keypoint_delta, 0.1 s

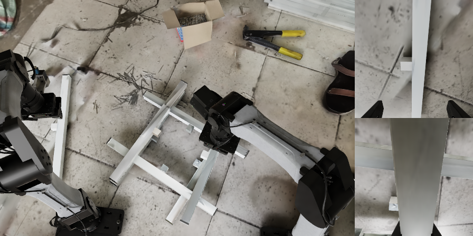R 117 820 246, 1 100 -6, 91 -3 -42, 24. L -398 812 343, 0 100 -2, 100 0 8, 73. Camera 921, 0 92 38, 100 0 0

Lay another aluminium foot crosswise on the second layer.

R488501488520499505473502521 L497524501504499503495499505
